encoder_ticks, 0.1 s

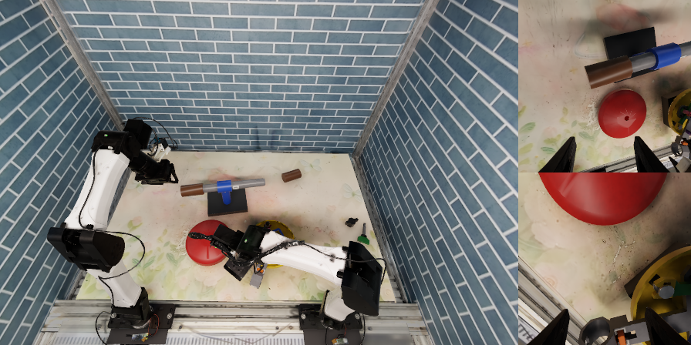R joints 67 91 71 -59 6 12, 142 -16 119, 17 14 -98, 80 -59 5, 70. L joints -4 103 119 -91 14 -3, 358 237 266, 22 -26 -94, -9 -97 24, 52. Camera -108 -59 899, 63 -1 -78, 0 -100 2
2810,3083,2858,1378,2112,2186,70,2004,3225,3399,1017,2211,2019,52

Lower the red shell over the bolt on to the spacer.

2830,3109,2823,1533,2154,2271,85,2009,3210,3387,1012,2234,2147,54
